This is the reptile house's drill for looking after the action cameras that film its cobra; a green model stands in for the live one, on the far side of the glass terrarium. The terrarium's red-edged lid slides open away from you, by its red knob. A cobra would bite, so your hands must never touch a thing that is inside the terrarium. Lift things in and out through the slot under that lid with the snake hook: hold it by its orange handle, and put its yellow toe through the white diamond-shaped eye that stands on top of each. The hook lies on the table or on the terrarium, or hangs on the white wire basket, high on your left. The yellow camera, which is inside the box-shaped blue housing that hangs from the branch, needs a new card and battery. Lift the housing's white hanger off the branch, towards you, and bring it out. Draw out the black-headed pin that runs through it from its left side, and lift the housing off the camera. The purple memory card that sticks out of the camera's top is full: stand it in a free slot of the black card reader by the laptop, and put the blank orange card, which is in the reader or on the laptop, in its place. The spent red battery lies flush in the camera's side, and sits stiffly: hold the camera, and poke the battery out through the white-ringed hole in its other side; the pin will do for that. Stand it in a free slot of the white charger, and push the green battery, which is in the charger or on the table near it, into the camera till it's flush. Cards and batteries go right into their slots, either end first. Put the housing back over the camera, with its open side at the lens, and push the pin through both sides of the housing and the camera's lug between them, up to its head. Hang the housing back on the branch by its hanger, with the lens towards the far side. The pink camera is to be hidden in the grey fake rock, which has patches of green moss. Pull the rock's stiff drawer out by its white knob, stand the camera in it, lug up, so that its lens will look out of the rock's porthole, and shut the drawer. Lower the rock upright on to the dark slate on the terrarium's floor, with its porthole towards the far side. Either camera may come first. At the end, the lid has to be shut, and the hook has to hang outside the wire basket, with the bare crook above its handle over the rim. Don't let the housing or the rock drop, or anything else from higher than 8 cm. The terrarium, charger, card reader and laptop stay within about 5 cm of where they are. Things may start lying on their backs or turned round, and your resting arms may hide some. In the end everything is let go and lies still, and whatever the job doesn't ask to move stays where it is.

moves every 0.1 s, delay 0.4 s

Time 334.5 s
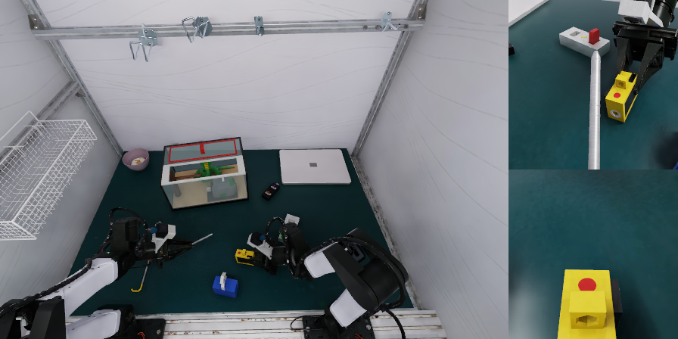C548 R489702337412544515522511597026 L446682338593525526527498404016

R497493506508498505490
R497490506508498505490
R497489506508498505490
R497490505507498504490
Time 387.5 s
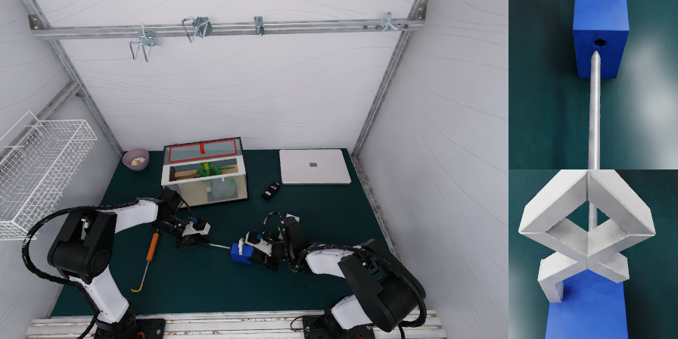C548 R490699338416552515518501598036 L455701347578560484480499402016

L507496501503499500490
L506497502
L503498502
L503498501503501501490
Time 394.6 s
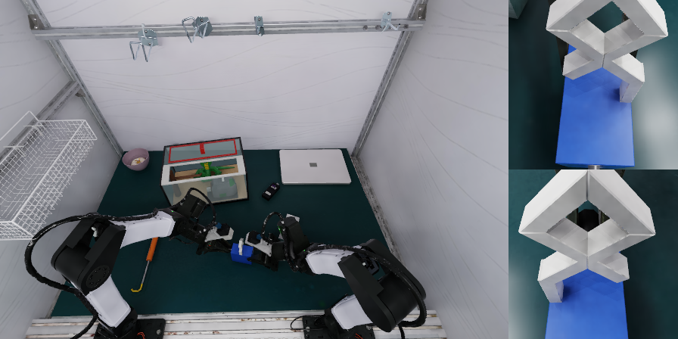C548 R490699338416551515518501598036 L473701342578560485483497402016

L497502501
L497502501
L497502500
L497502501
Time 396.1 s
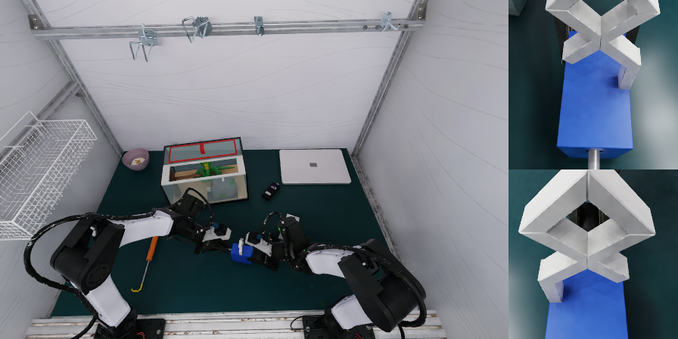C548 R490699338416551515518501598036 L472701342579560485482499402016

L498502500
L498502500
L498502500
L498502500
L498502500
L498502500
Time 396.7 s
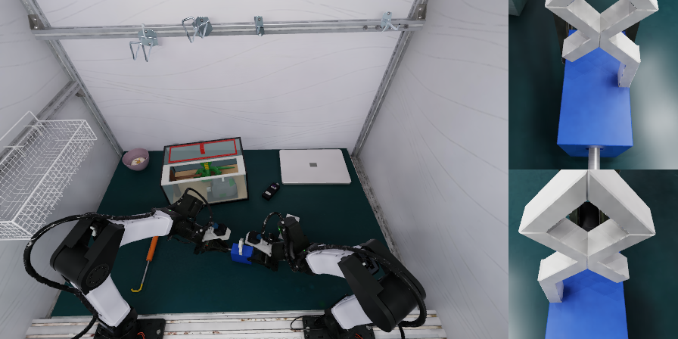C548 R490699338416551515518501598036 L471701342579560485481499402016

L499502500
L499501501
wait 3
L503501500
L506501500
L509501499
L510501499
L512501499
L513502499
L511502499
L508502500
L508502500
L508502500
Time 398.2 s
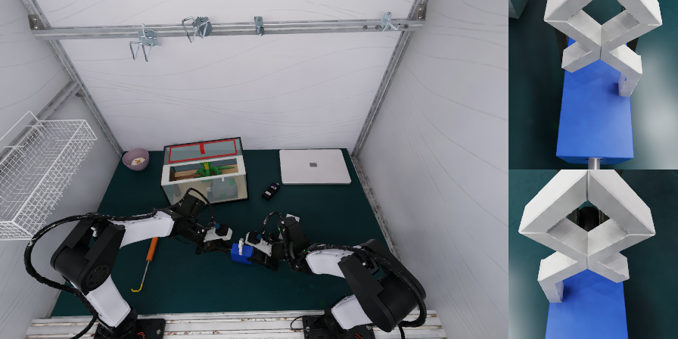C548 R490699338416551515518501598036 L473701342579560485482499402016

L508502500
L508502500
L508502500
L508502500
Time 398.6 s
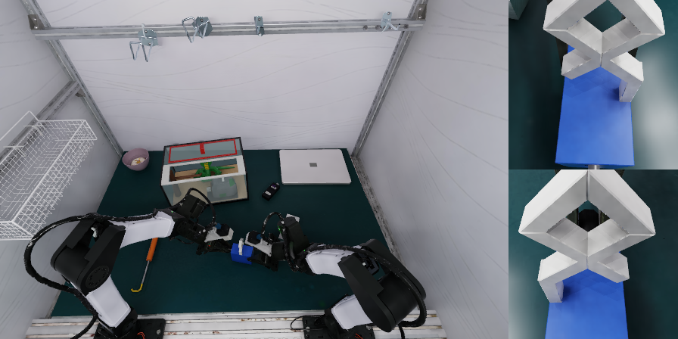C548 R490699338416551515518501598036 L473701342578560485482498402016

L508502500
L508502500
L508502500
L508502500
L508502500
L508502500
L509502500
L510502500
L510502500
L510502500
L510502500
L510502500
L510502500
L510502500
L510502500
L510502500
L510502500
L510502500
L510502500
L510502500
L510502500
L510499499
L511497497500502500490
L511497497
L510497498
L510497498
L510498498
L509498498
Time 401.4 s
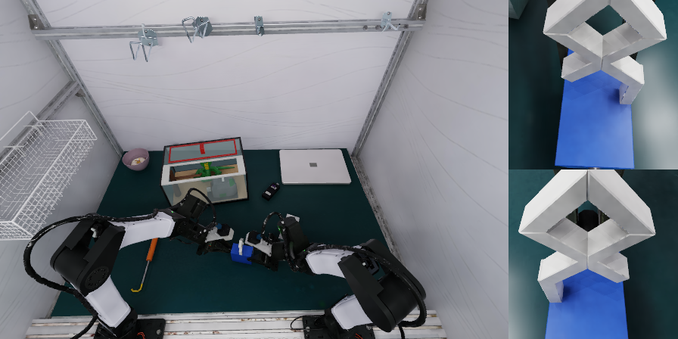C548 R490699338416552515518501598036 L474701341578561485483498401016

L508498498
L508498498
L507498498
L507498499
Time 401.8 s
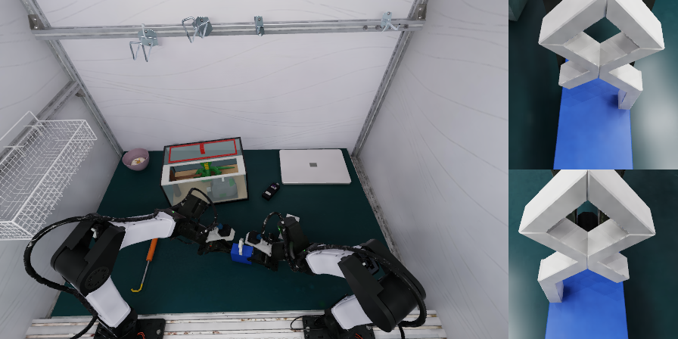C548 R490699338416552515518501598036 L474701341578561485482499402016

L507498498
L507498498
L507498498
L507498498
L507498498
L507498499
L506498499
L506498499
L506498499
L506498499
L506498499
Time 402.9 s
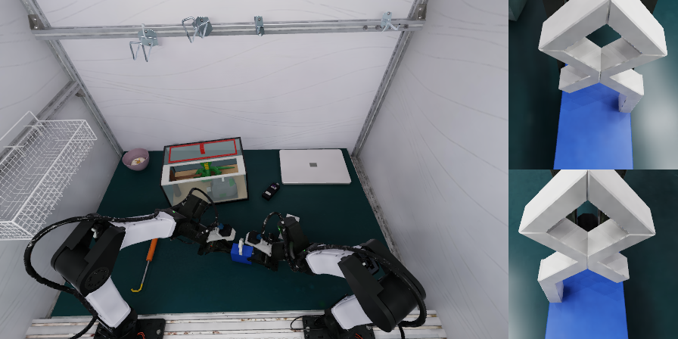C548 R490699338416552515518501598036 L475701341577562485483498402016

L506498499
L505498499
L505498499500502498490
L505498499501502497490
L505498499501502497490
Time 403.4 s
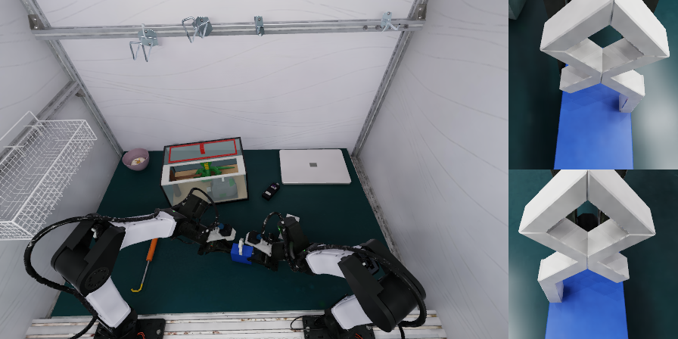C548 R490699338416552515518501598036 L475701341577562485483498402016

L503499500500501499490
L500501501500500500490
L500501501500500500517
L501501500500500499517
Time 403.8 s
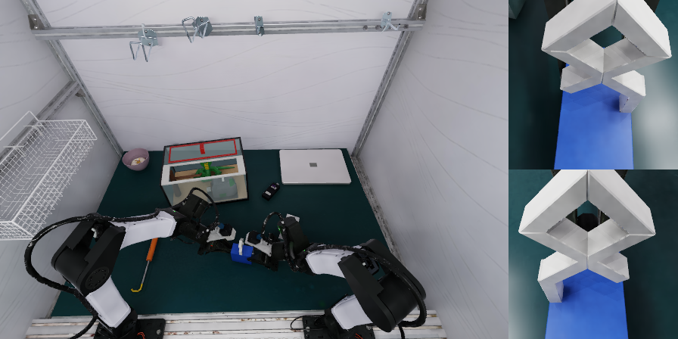C548 R490699338416552515518501598036 L475701341577562485483497402016

L501501500500500499515
hold
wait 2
L491490502
L481480504501501497500
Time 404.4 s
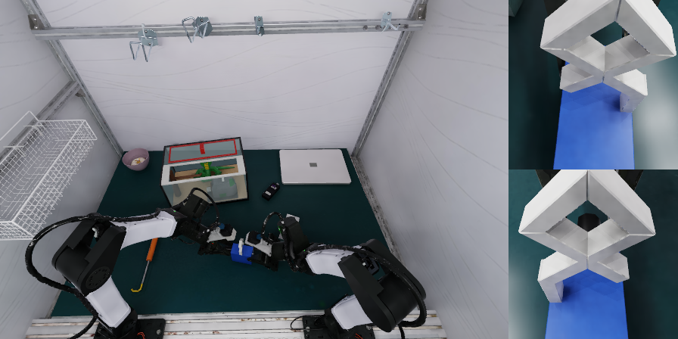C548 R490699338416552515518501598036 L475701341576563485483497401031

L470473504499498499500
L462468507499495502500
L461472504497490506500
L462480498493486510500
L462490493490483514500
L461496494489480516500
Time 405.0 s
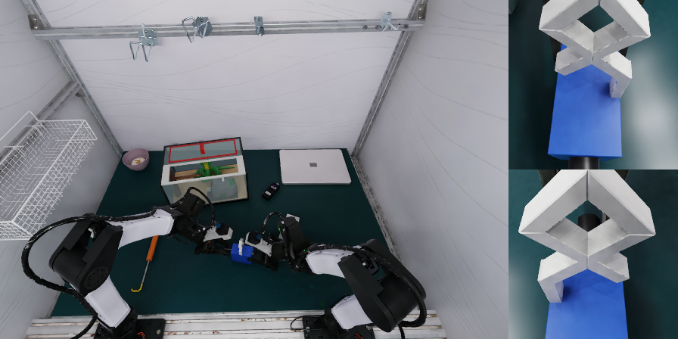C548 R490699338416552515518501598036 L471698341577562483483494402032

L459500494488478518500
L457502493487476519500
R500496500500502500490 L456503493487476519505
R500492499500505500490 L456503493487475519505
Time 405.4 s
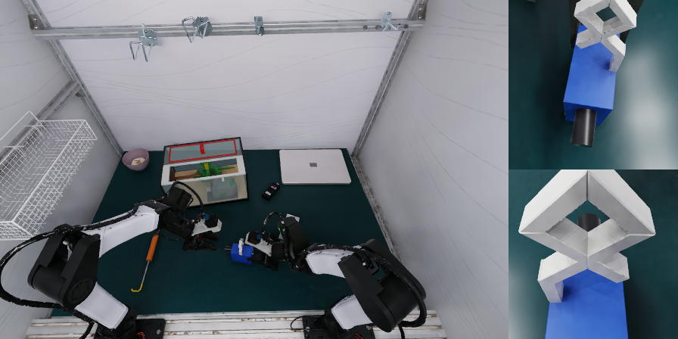C548 R490699338416552515518501598036 L463691341575565489494489401032

R499492498499510500490 L456503493488475518500
R499493497499514501490 L456503492488475518500
R500496496499515503490 L456503491488475518500
R500496499500515504490 L456503491488474518500
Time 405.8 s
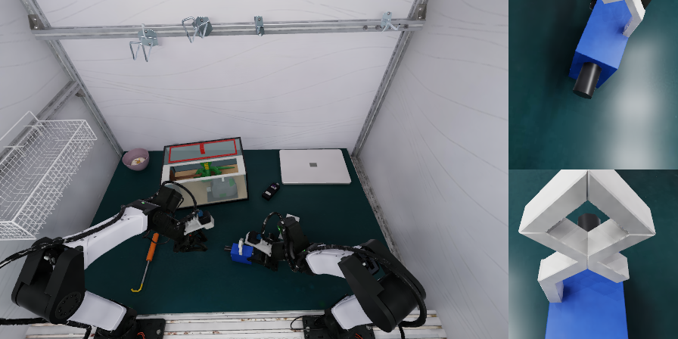C548 R490699338416552516519500598036 L454690340568574495516479404035

R500500501500512504490 L455502490489474518500
R500504503500508504490 L455501490489474518500
R501504503500505503490 L455501490490474518500
R501503502500503502490 L455501490490474518500
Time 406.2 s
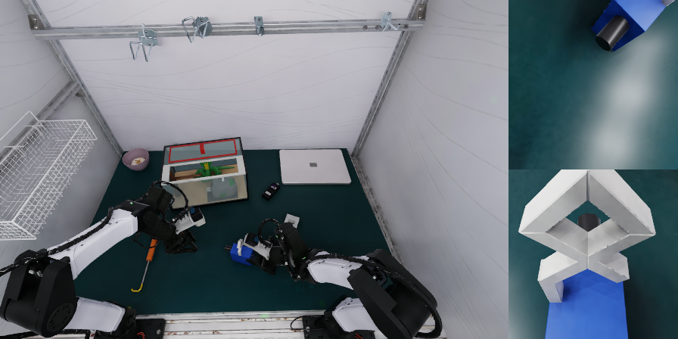C548 R489698337420554525530500595036 L445689339558581500539472412036

R501503500500502501520 L464500492493481514500
R502503499500501501520 L473499494496487511500
R501502498499501501515 L481499496498493508500
R501502496 L484498498500495507500
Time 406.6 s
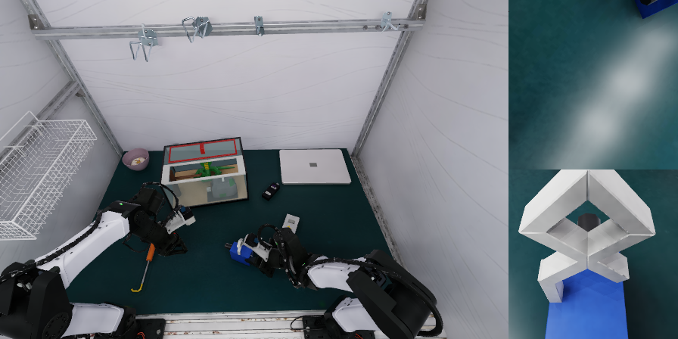C548 R489699337421552531537500593036 L436689337547588503561470426036

R500501496 L486497499501496506500
R500501495 L486497499501496505500
R510494490 L477496498499490508500
R521487486 L469495496497484512500
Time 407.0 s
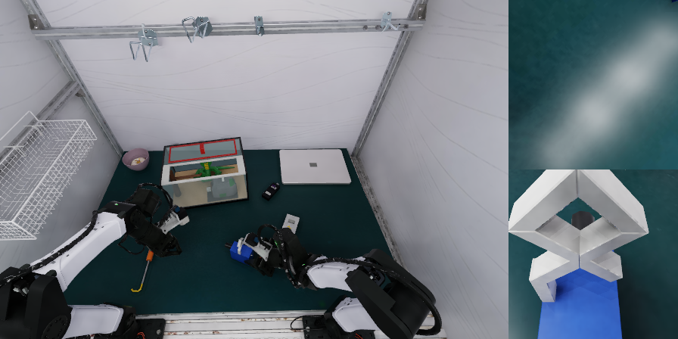C548 R489699338422553534539499592055 L432690336541591504570471435036

R531480481 L461494494495478515500
R535480478498497501500 L458493493495476516500
R525495477495495498500 L465494495496481513500
R522500474492493496500 L465494494496481514500
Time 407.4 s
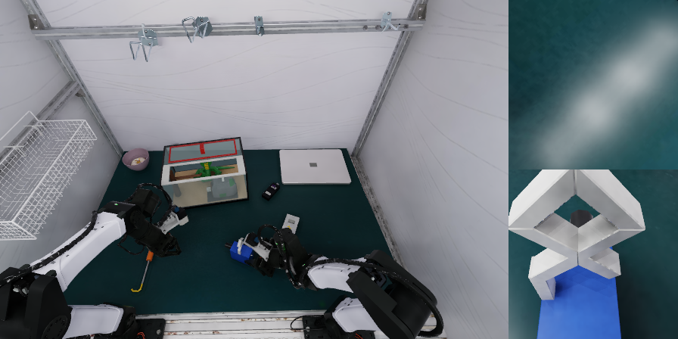C548 R490698338422552535540499592055 L431690336539592504573471438036

R520498473491492494500 L463493494496480515500
R522485475492493496500 L458492493495476517500
R519470478496493499500 L455491492495474517500
R518471476496493500500 L455492491495474518500
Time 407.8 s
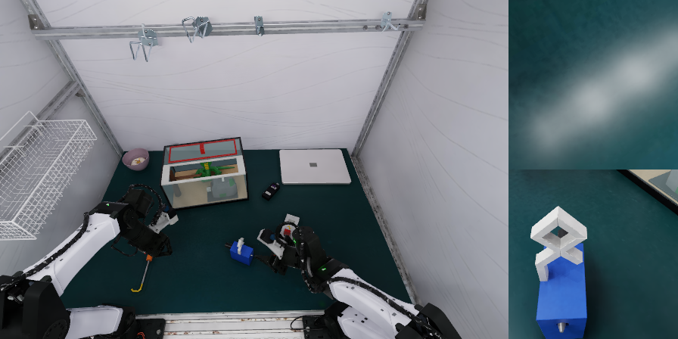C548 R500687336421547540542495590055 L424689335530595505585475454036

R518477474494493500500 L455492489495474518500
R518477473494493502500 L458492489496476518500
R517475473495493504500 L459491490497478517500
R514473474497493506500 L468491491498484513500
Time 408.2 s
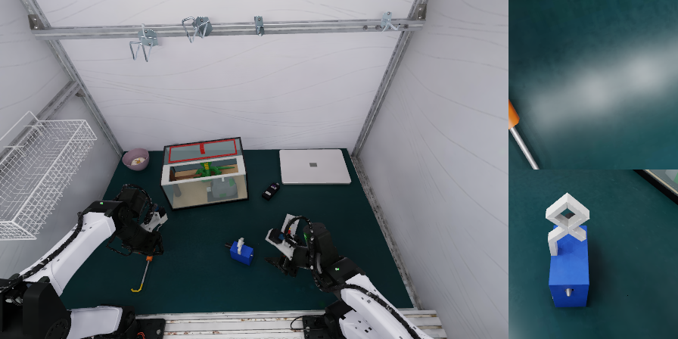C548 R506682333423551538541496591055 L417689335521598505594481471036

R510476474497493507500 L475492493499490510500
R507479475498492507500 L481492493499494508500
R501485479498492507500 L484492494500496507500
R499486481499493507500 L484493494500496507500
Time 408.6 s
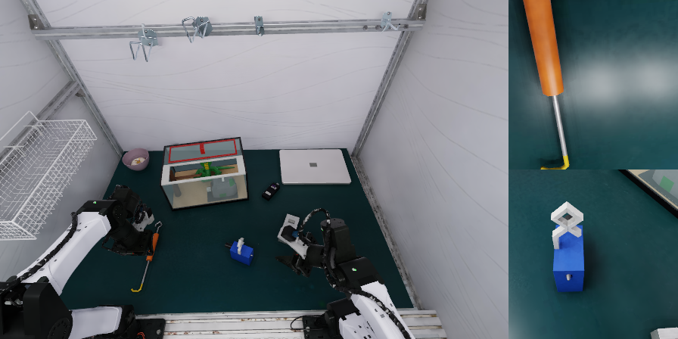C548 R515672330423551539543496590055 L408688333508600503600492495036

R498486483500494507500 L485493494500497507500
R500484486501495507500 L485493494500497507500
R499483488502496507500 L485493494500497506500
R498484488502495507500 L485493494500497506500
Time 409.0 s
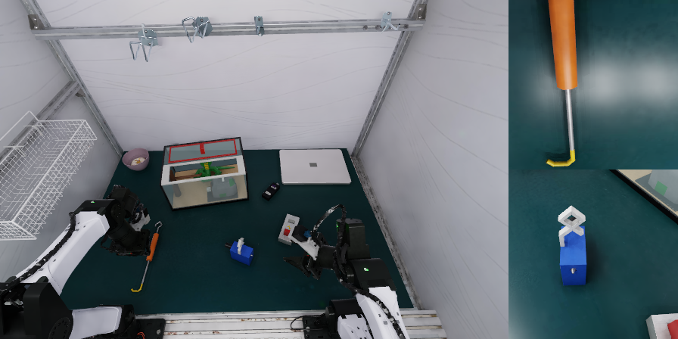C548 R519667326422549538542498591055 L406688333506600502600494499036

R498485488501495507500 L486493494500498506500
R499484489501496507500 L486493495500498506500
R497486489501496507500 L485493495500498506500
R495489490500496507500 L485493495500498506500
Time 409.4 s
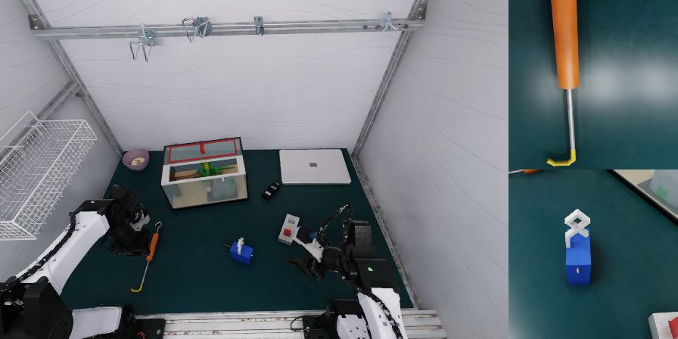C548 R521664325421548538542498591055 L406688333505600502600495500036

R494492491500496506500 L486493494500498506500
R495492493500496506500 L486493494500498506500
R495492494500497505500 L486493494500498506500
R495491494500497505500 L486493495500498506500
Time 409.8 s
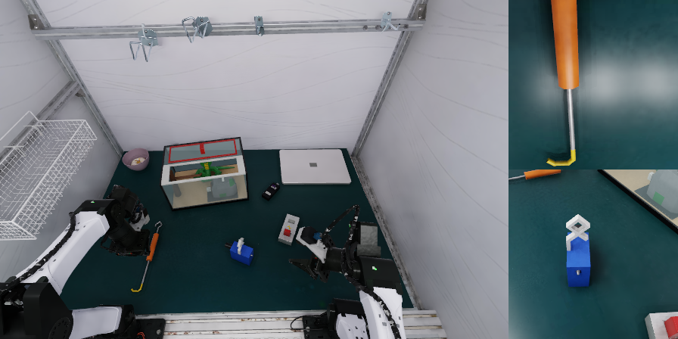C548 R522662324420546538542497591055 L406688333505600502600495500036

R495491495500497506500 L485493495500498506500
R495492495500497506500 L487494495500498506500
R495492495500497505500 L489495496500498505500
R495493495500497505500 L490495496500498504500
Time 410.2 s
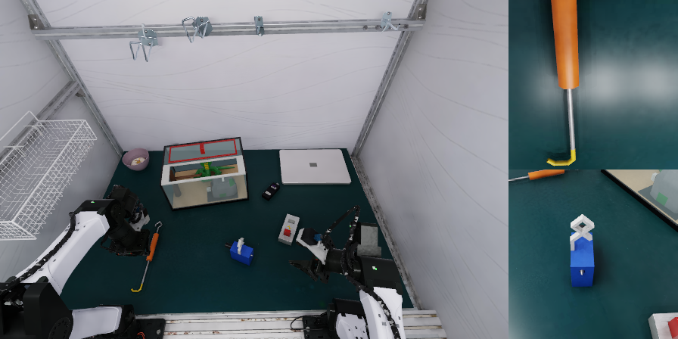C548 R522662323419546538541498591055 L406688333505600502600495500036

R495493495500497505500 L490495496500499504500
R495493495500497505500 L490495496500499504500
R495493495500497505500 L491495497501499504500
R495493495499497505500 L491495497501499504500
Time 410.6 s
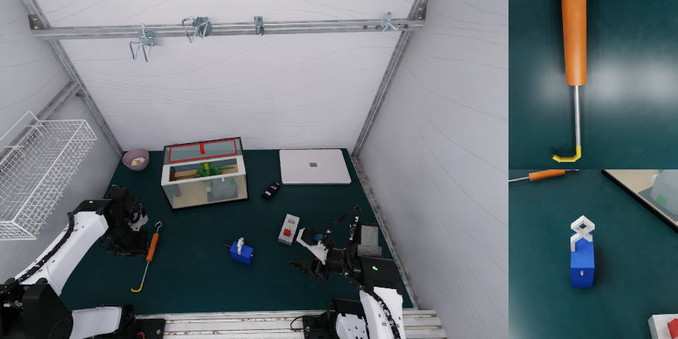C548 R522661323419545538541497591055 L405688332504600502600496501036

R495493495499497505500 L491495497501499504500
R496493496499498505500 L490496497500499504500
R496494496500498505500 L490496497500498504500
R496494497500498504500 L492497497500499504500
R497495497500499504500 L493497498500499503500
R497495497500499504500 L494497498
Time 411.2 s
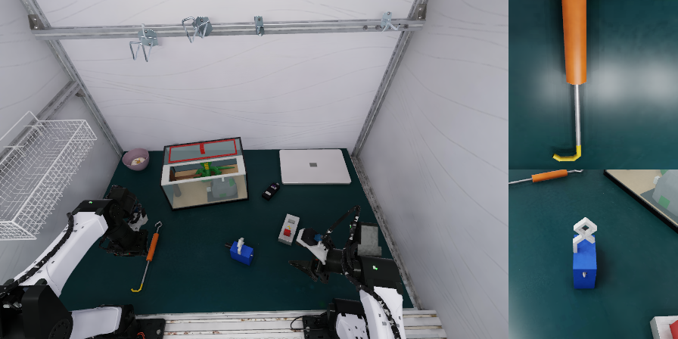C548 R522661322418545537540498592055 L405687332503600502600497501036

R497495497500499504500 L494497498
R497495497500499504500 L494497498
R497495497500499504500 L494497498
R497495497500499504500 L494497498
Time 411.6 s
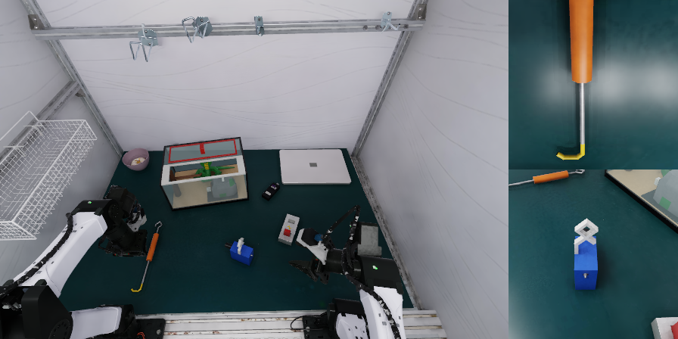C548 R522661322418544536540498592055 L404687332502600502600498501036

R497496497500499503500 L494497498
R498497497 L495497498
R499499498 L497498499
L498499499
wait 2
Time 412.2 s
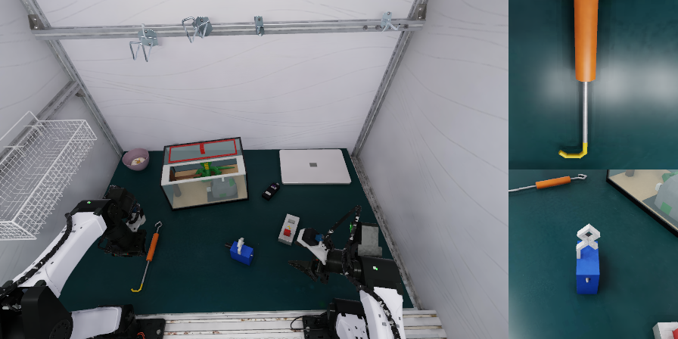C548 R521660322417542536539498592055 L403687332501600502600499502036

L499509508500500500506
L499517516500501500506
L499526524
L499533530
L498536531
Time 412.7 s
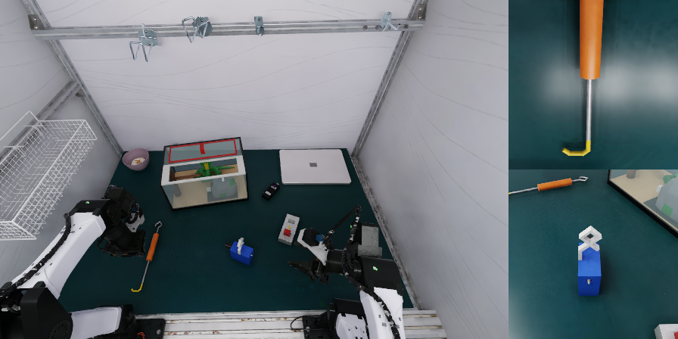C548 R521660322416542536539499592055 L403686332500600502600500502038

L498536530
L499528521
L500526516
L500526512
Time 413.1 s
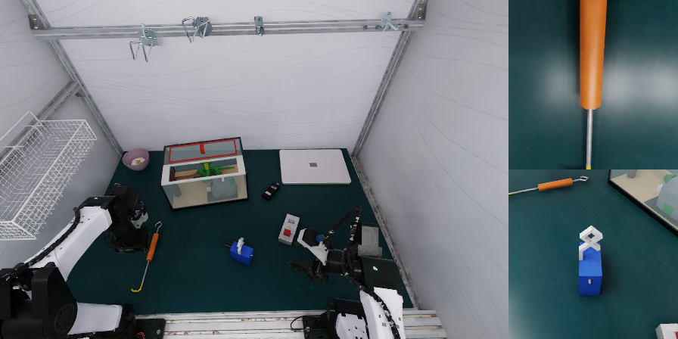C548 R521660321416542536539499592055 L402692338500600501600500502042

L500524508
L500525504
L500522502
L500522500
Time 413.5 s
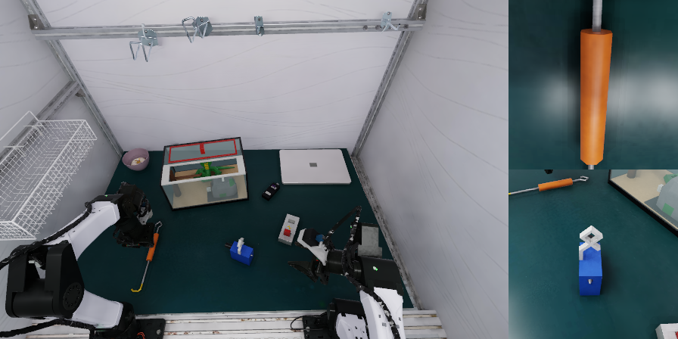C548 R521660321416542536539499592055 L402699345500600503600500503042

L500519499
L500518499
L500517498
L500519497
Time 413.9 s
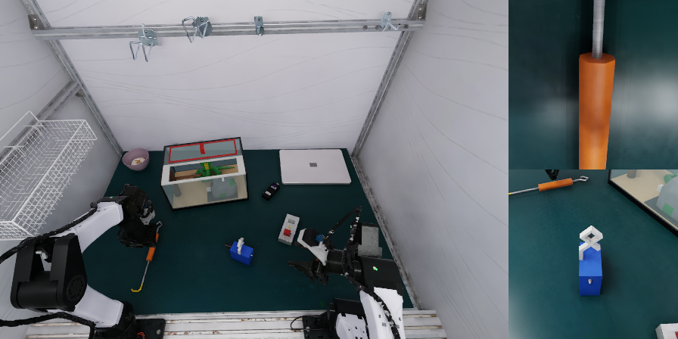C548 R521660321416542536539499592055 L402704347500600503600500503042

L500520496
L500519496
L500515496
L500512497
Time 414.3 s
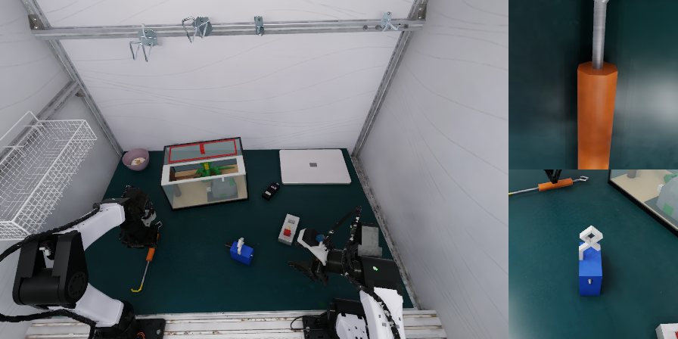C548 R521660321416542536539499592055 L402706347500600503600500503042

L500511497
L500511496
L500510495
L500510495
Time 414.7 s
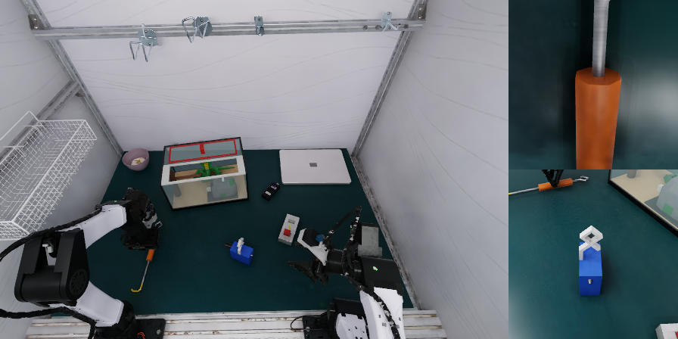C548 R521660321416542536539499592055 L402709347500600503600500502042

L500510494
L500510494
L500510494
L500510494
L500510494
L500509495
L500505498
L500502500
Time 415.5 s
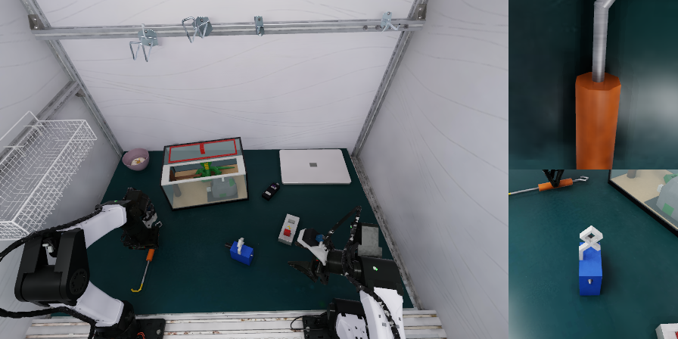C548 R521660321416542536539499592055 L402709347500600504600500502042

hold
hold
hold
L500501500500500500460
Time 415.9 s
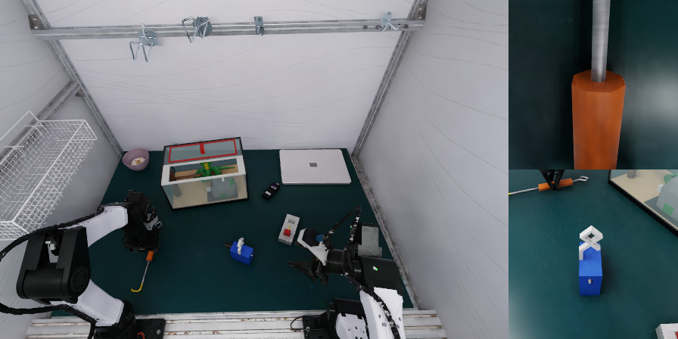C548 R521660321416542536539499592055 L402711346500600502600500502042

L500501500500500500460
L500501500500500500480
L500501499500500500483
L500501499500500500483
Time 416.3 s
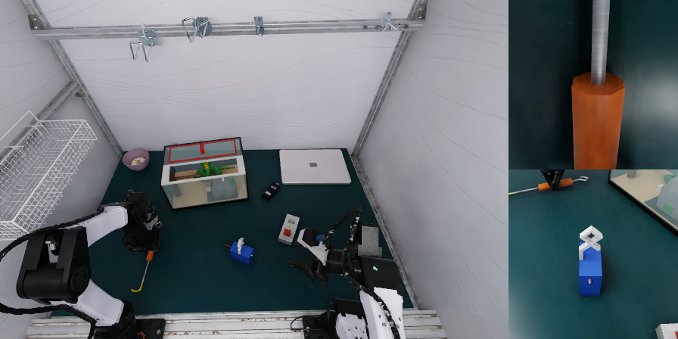C548 R521660321416542536539499592055 L402711346500600502600500502031

L500501499500500500483
L500487499
L500473498
L501458499
L501445501502501501490
L508439499506504503490
L515439494507506505490
